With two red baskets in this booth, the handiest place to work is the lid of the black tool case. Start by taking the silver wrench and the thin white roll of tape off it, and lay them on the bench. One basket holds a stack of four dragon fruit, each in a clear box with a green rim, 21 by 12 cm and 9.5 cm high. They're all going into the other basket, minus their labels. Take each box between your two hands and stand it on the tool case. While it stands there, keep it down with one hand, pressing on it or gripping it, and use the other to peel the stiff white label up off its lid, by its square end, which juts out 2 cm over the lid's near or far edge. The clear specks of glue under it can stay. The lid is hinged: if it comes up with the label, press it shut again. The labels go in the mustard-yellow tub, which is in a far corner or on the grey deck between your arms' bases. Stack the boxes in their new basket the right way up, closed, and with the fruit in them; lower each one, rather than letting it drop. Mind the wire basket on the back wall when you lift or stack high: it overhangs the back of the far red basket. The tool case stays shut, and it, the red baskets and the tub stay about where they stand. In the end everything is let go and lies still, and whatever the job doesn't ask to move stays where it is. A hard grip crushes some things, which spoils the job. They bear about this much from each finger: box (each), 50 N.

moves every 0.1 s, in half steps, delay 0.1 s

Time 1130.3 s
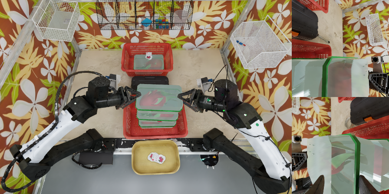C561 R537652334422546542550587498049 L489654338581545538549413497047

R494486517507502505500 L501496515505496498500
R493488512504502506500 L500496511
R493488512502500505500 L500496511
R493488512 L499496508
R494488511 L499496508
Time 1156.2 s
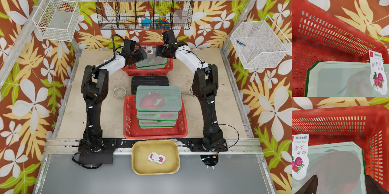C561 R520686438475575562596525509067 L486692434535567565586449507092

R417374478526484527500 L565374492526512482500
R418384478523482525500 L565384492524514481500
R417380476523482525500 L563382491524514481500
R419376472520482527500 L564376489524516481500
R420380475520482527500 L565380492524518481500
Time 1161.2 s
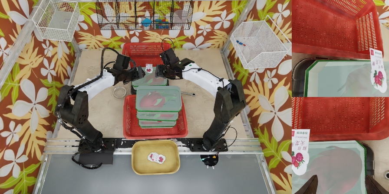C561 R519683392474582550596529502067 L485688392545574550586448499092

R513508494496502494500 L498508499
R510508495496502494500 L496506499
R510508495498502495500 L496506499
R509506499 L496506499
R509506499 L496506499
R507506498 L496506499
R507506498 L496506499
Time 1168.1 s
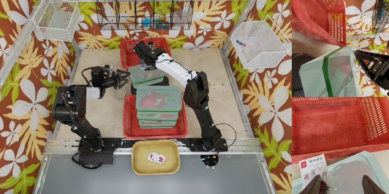C561 R502681410503578562600499496059 L472688390583526550529404501066

R500492500
R499496502
hold
hold
hold
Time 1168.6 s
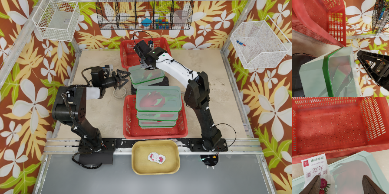C561 R502680410503578563600500496059 L472688390583526550529404501066

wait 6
R502476501 L496500499497498501500
R506448500 L491498497497496501500
R526440503493494514500 L487494495497494503500
R547458505485488524500 L483488494499492504500
R566496499474484531500 L481484493499492504500
R572494501475482540500 L482480491500492504500
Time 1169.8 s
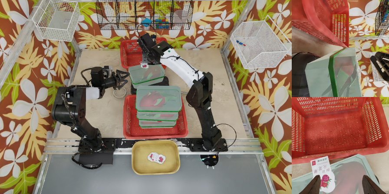C561 R509672411495581559600508498059 L470689390581529551530405505066

R551484502482478549505 L480484490499492504505
R532482501486472555505 L480486490499490504505
R519488501486470555505 L482488491496488505500
R513494500486470555500 L485490490495488507500
R509500499486470555500 L487494489493486506500
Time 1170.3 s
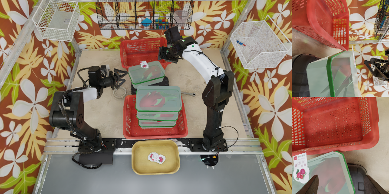C561 R524672412468583546594535501066 L467686389577531555532406509070

R510504497485470556500 L489496490493486506500
R508502496487470557500 L493498491492486505500
R504500495487470557500 L493498491490486505500
R500502496489470558500 L497500490490486505500
R500512496487470557500 L499496491490486503500
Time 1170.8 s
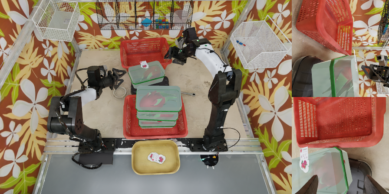C561 R532674413440573533578562505066 L464686389571537560535408515070

R498530495484470556505 L501494492492486504500
R496546494479470556505 L500494494492484504500
R483560487478472554500 L506494496492486504500
R473560481479474550500 L508496496493488502500
R470544483487480540500 L507494498495490502500
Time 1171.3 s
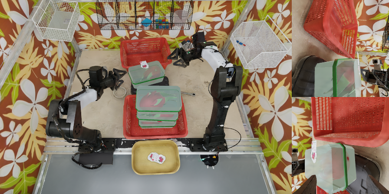C561 R534681413419556518557582504070 L465687389566542563536410523070

R465530485493484531500 L504490500499492502500
R466520487497488525500 L506486502
R466520489496490522500 L508484503
R466522489494490517500 L508482503
R469518491494492515500 L508482503
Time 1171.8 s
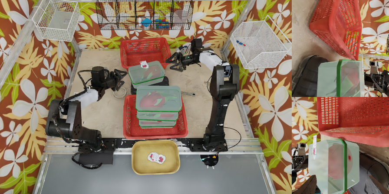C561 R530684411413547513548588506070 L466688389563544564537411526070

R472518490493494512500 L508482503
R473524488492496510500 L509482503
R473522486492496510500 L511482504
R476516489493496508500 L511482504
R481508493495496509500 L509482505
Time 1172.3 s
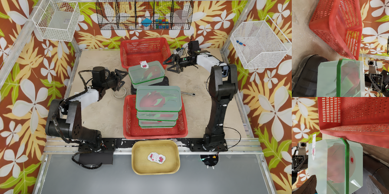C561 R527687409412545511546589505070 L467688388563545564537411526070

R487504495495496507500 L506482507
R489506494495496507500 L504482506
R490506492495496507500 L504482506
R490506492495496507500 L505482504
R490506492495496507500 L505482504
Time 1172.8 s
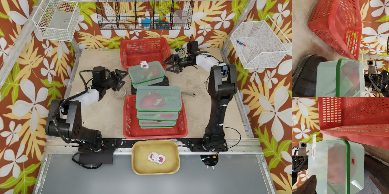C561 R526687410411545512545589505070 L467688389563544564537411526070

R492506493495496507500 L505484504
R494508493496496505500 L501488503
R497508497 L500492500
R499510497 L500496500
R500510500 L501496498
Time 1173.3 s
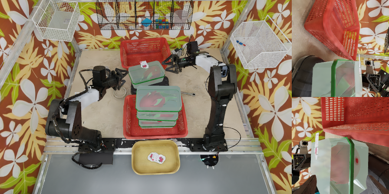C561 R525686409410542509543590505070 L467687389563543565536410525070

R500508500 L501496498
R500504500
hold
hold
hold
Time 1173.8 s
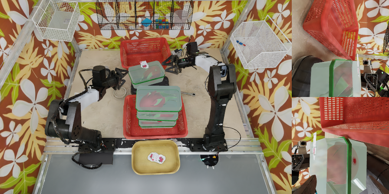C561 R525687409410542509543590504070 L468686389563542565536410524070

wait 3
R481502493 L519508505
R461504484 L539510510
R457504484 L544512514
R463492491 L534514519
R478486501505506498500 L516512521
R489488502504508495500 L511510517
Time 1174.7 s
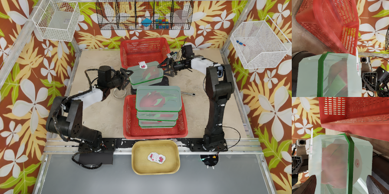C561 R518690406409540506541591504071 L474687390563543565537410524070

R493488502504506495500 L512508513
R496486500504506495500 L514506509
R498486499502506494495 L515504506500504496495
R501488498502506494495 L516504504500504496495
R501488498502504494491 L516504504500504496491
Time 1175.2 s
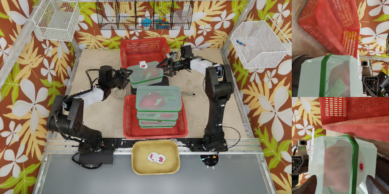C561 R517690406409540508540591504067 L473688392561543567537410525067

R501490498502504494491 L517500500500506496491
R499492497501502496491 L518498498500508496491
R498494493499500497491 L516496497501508496491
R495496492497498501491 L517494495501508496491
R493498489495498502491 L515492495501508496491
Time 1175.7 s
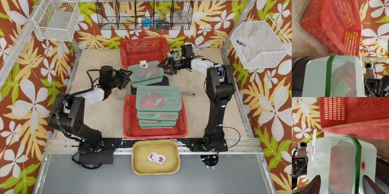C561 R518689407411543512544590505056 L473689392560544567536411526054

R492500486495496502491 L515494495501508496491
R490500486494494504491 L515496493500508496491
R488502485494494504491 L515496493500508496491
R488504485494494504491 L516498491500508496491
R487504484494494504491 L516500491497508497491
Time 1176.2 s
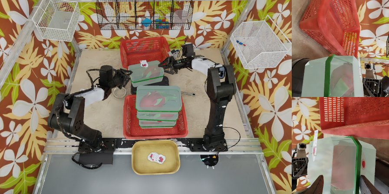C561 R519688408411544514545589505051 L473688393559543568536410525048

R487504484494492504495 L517500489497510497491
R485504482494492504491 L518500487497510497491
R485504482494492504495 L518502487497510497491
R485504482494492504495 L518502487497510497495
R485504484494492504495 L518502487497510497495
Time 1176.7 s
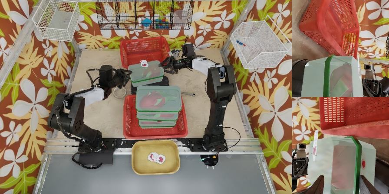C561 R519688408411544514545589505049 L473688394559543569536410525044

R488500485494492504506 L514496486497510497495
R490494486494492504500 L510492485497510497506
R491474484497492503500 L511476483500510496500
R491452484501492503500 L510462480501510496500
R492434482506494502500 L510452478506512496500
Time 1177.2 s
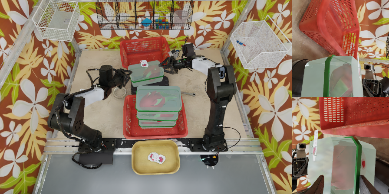C561 R519688408411544513545589503049 L473687393559543568536410526044

R492420482512494502500 L508442479511512493500
R495416479520502503500 L511444483517516494500
R499414478526506503500 L511444487524522494500
R501424475530512505500 L512452492525526495500
R500430477532514505500 L510458495527530495500
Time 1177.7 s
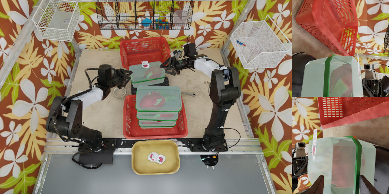C561 R522684401414548516548587499049 L475685390565542564535409523044

R498438482532518505500 L510464502527530497500
R499444487532520505500 L510466508525530496500
R498446493531520507500 L511464510525530496500
R498442499531518507500 L512460515524530498500
R496442505531516507500 L512458515524526498500
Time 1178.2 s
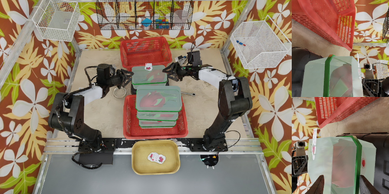C561 R525684393418550530550586493049 L477686390575539553536408515044

R495446507530514507500 L510462514522524498500
R493462508528510506500 L508474507518520498500
R490474511526506505500 L505484504516516497500
R488484515525500507500 L502492501516512497500
R487484517526498505500 L501492498516510497500
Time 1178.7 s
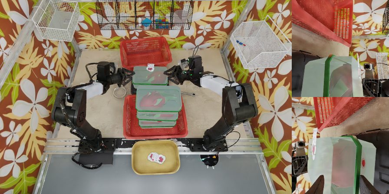C561 R527685391421548538549587491049 L478687392580537548537408509044

R488490515524498505500 L501494496514508497500
R489488513520496503500 L501494492510506495500
R490492511518496503500 L500500487508506496500
R490498509514496503500 L501504485506506496500
R491502507514496503500 L501508485504506495500
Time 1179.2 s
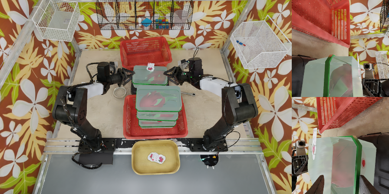C561 R527685391421545541548588496049 L478687393580535549538407504044

R491508507512496502500 L500514483501506496500
R492512505510496502500 L501516481501506496500
R492512505508496501500 L501516481499506497500
R492512505506496500500 L501516481497506497500
R492512505 L501514481494506498500
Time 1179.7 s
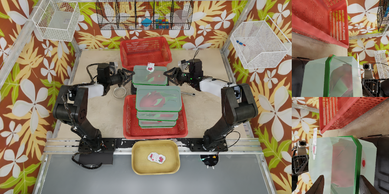C561 R527686391420543542547588499049 L478688393580532550537407500044

R492510505 L501514481494506498500
R492510505 L501514481494506498500
R492510505 L501514481494506498500
R492510505 L501514481494506498500
R492510505 L501514479494506498500
R492510504 L501514479492506497500
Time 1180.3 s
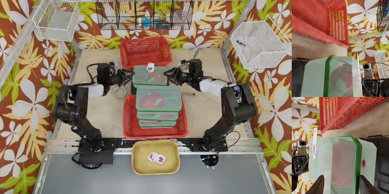C561 R527686391420543542547588500049 L478688393580532550537407500044

R492510504 L501514479492506497500
R492510504 L501514479492506497500
R492510504 L501514479492506497500
R492510504 L501514479492506497500
R492510504 L501514479492506497500
R492512504 L500516477492506497500
R493514502 L500518477492506497500
R493510502502496501514 L501520475492506497500
R493506502502498501505 L502520473492506499500
R497496503500498500519 L502520473492506499500
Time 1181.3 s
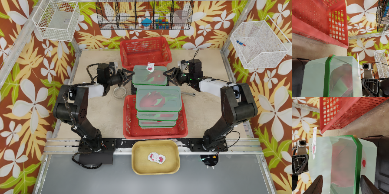C561 R526687391420543541547588500060 L478688393581531550537407499044

R504480508502500501513 L500520472492504499500
R514472509502500501516 L500520472492504499500
R524456515506502500508 L498520476492504499500
R537436520510504502500 L495520479493502502500
R552420526515506501500 L492520482493500502500
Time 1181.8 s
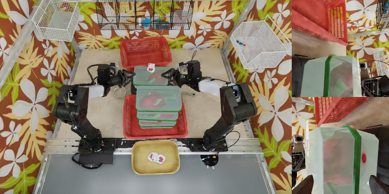C561 R525689387419546535548587496079 L479688391583531547535406499044

R557406532520510486495 L490518486493498502500
R556400538524516470495 L488516491494496504500
R554406539525518456492 L489516494494496504500
R559422537522524446495 L490516498494496504500
R560438533520526441493 L489514500494496504500
